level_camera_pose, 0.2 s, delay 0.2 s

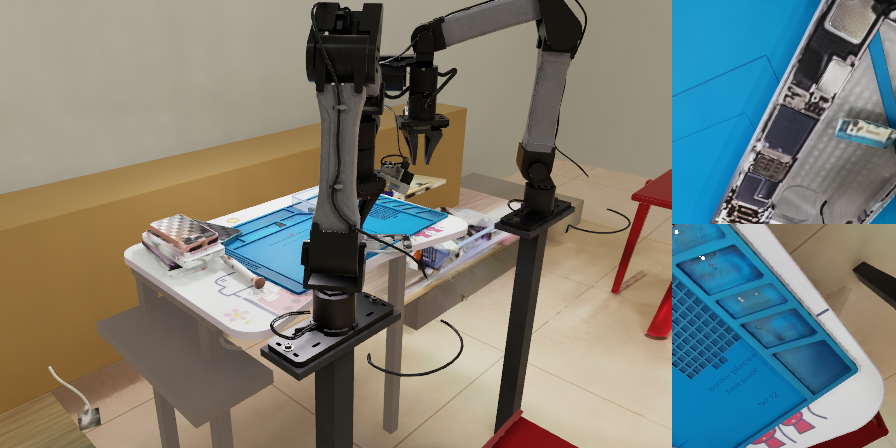R 179 346 1177, 1 100 0, 99 -1 13, 26. L 40 420 1016, -2 100 -2, 43 -1 -90, 10. Camera 473, 0 39 92, 100 0 0
R545587544501600500599499513026 L510605504498600498543499410010

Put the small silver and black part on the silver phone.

L514612502500600500543500410000
